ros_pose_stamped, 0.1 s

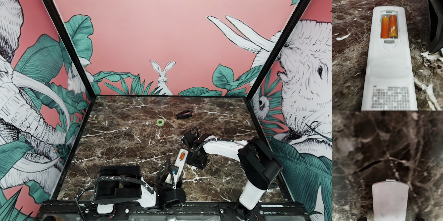R 217 -114 14, -1 0 -100, -36 -93 0, 39. L 162 -7 15, 80 -34 -50, -38 -93 2, 48. Camera -128 47 889, 64 0 -77, 1 -100 1
right_pose: {position: {x: 0.2170, y: -0.1140, z: 0.0143}, orientation: {x: 0.983, y: -0.184, z: -0.007, w: 0.000}}
right_gripper: {position: 0.0394}
left_pose: {position: {x: 0.1617, y: -0.0068, z: 0.0149}, orientation: {x: 0.850, y: -0.163, z: 0.491, w: 0.104}}
left_gripper: {position: 0.0485}

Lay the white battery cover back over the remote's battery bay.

right_pose: {position: {x: 0.2168, y: -0.1143, z: 0.0141}, orientation: {x: 0.983, y: -0.184, z: -0.008, w: 0.000}}
right_gripper: {position: 0.0346}
left_pose: {position: {x: 0.1619, y: -0.0067, z: 0.0149}, orientation: {x: 0.850, y: -0.163, z: 0.491, w: 0.104}}
left_gripper: {position: 0.0336}
